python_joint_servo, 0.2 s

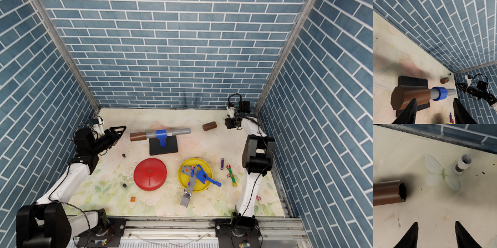R joints -7 126 102 -32 -12 -20, 554 -345 86, 56 13 -82, 27 -96 3, 47. L joints 6 69 41 11 34 -50, 381 246 231, 83 -48 -27, -5 -54 84, 46. Camera -108 -59 899, 63 -1 -78, 0 -100 2
right.servo_j([-0.129, 2.199, 1.772, -0.552, -0.207, -0.354])
right.gripper.move(0.047)
left.servo_j([0.101, 1.213, 0.712, 0.184, 0.600, -0.876])
left.gripper.move(0.046)

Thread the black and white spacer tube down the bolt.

right.servo_j([-0.142, 2.324, 1.922, -0.477, -0.214, -0.284])
